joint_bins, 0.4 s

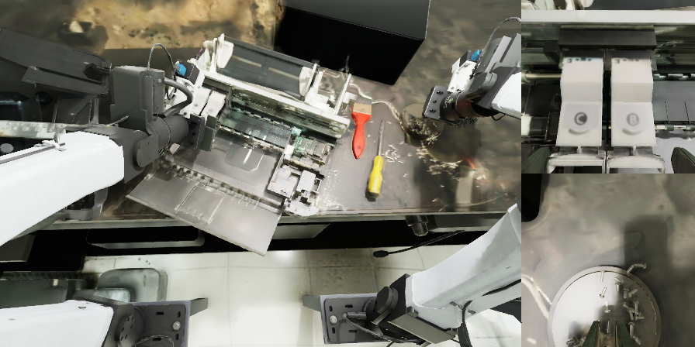R joints -27 112 74 -19 -3 -6, 431 -439 54, 51 -20 -84, -35 -94 1, 13. L joints -13 90 45 1 9 8, 395 114 88, 67 -31 -68, -42 -91 1, 88. Camera 59 0 553, 40 -3 -92, -3 -100 2

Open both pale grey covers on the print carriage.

128 125 130 127 128 128 32 127 128 128 128 128 128 238
